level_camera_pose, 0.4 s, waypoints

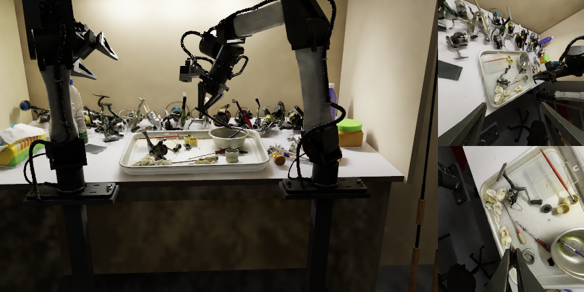R -50 308 1177, -46 88 -15, 30 31 90, 11. L -323 186 1172, 62 66 43, 76 -63 -15, 86. Camera 470, 0 34 94, 100 0 0
R488577544454588485530531590011 L419547543562566543576437485086

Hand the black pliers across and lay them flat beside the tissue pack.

R479563547428561468520563575000 L432543541585534539548419467085
